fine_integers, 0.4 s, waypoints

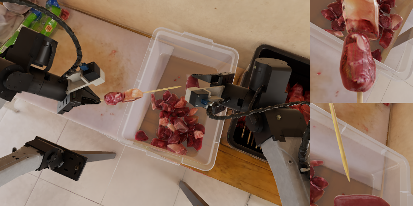R 358 -41 228, 17 84 -52, 80 20 57, 44. L 216 193 219, 17 -66 -73, -82 -51 27, 3. Camera 148 -7 742, 23 9 -97, 38 -93 0
35807,-4071,22839,-12362,-21773,-13316,4408,21644,19290,21892,22450,-10973,6302,266

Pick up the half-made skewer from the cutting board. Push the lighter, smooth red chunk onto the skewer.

34332,-1554,22575,-12372,-21759,-13288,3112,21661,19373,21847,22490,-10948,6279,0
